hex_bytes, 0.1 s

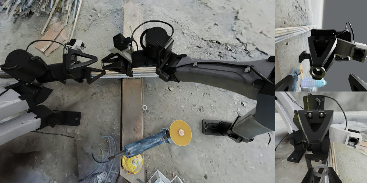R -121 360 159, -99 5 -13, -13 5 99, 24. L -145 355 149, 99 5 16, 4 -100 8, 91. Camera 564, -2 99 17, 100 3 0

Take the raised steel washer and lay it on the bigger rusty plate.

8018077FF800800800D078038027FB7F97F9803000
